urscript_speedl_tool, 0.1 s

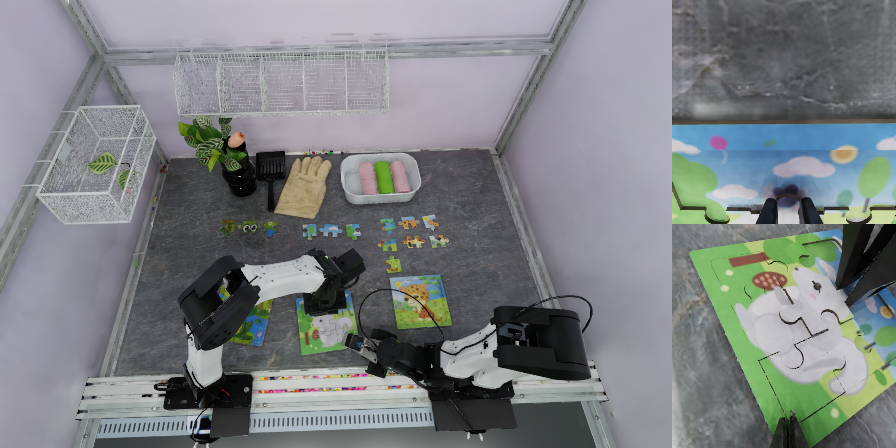R 50 951 244, -68 60 41, 34 -24 91, 0. L -30 952 333, -1 100 0, 99 1 13, 12. Camera 970, 0 85 53, 100 0 0

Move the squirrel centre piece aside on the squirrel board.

speedl(in_tool([-0.001, 0.007, -0.001, 0.00, 0.00, 0.00]), a=5) # right
rq_move(255) # right
speedl(in_tool([0.000, -0.001, 0.005, 0.00, 0.00, 0.00]), a=5) # left
rq_move(255) # left
